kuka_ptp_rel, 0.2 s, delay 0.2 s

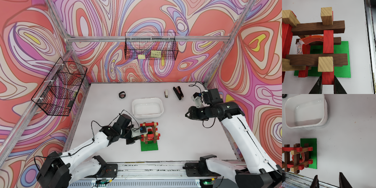R joints 11 66 73 -71 -16 16, 240 -217 251, 38 34 -86, 4 -93 -36, 28. L joints -39 62 35 -25 28 38, 165 67 127, 12 -70 -70, -99 -8 -9, 15. Camera -121 64 885, 64 0 -77, -1 -100 0

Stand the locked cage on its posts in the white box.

R: PTP_REL {A1 -0.12, A2 0.00, A3 0.05, A4 -0.16, A5 0.32, A6 0.20}
R: GRIP(27.8)
L: PTP_REL {A1 0.27, A2 -0.20, A3 1.11, A4 -2.36, A5 0.01, A6 0.21}
L: GRIP(0.0)
